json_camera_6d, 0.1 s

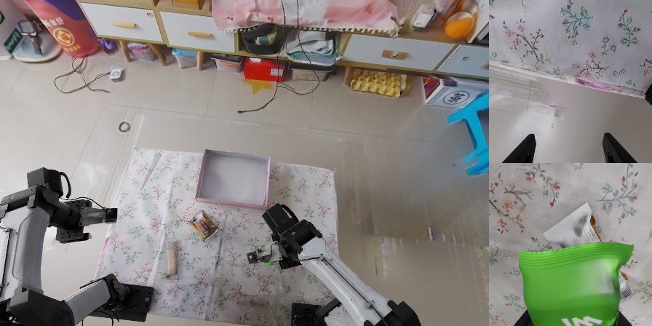R 121 269 816, 0 42 91, -24 -88 41, 55. L -457 185 782, -2 42 91, 15 90 -41, 62. Camera 920, 2 -41 -91
{"right": {"position": [0.121, 0.269, 0.816], "rotation": [-0.971, 0.217, -0.102, -0.240, -0.882, 0.407], "gripper": 0.055}, "left": {"position": [-0.457, 0.185, 0.782], "rotation": [0.989, -0.123, 0.080, 0.145, 0.901, -0.409], "gripper": 0.062}}

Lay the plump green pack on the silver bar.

{"right": {"position": [0.110, 0.259, 0.823], "rotation": [-0.876, 0.435, -0.206, -0.481, -0.802, 0.353], "gripper": 0.052}, "left": {"position": [-0.457, 0.185, 0.783], "rotation": [0.989, -0.124, 0.080, 0.146, 0.901, -0.409], "gripper": 0.063}}
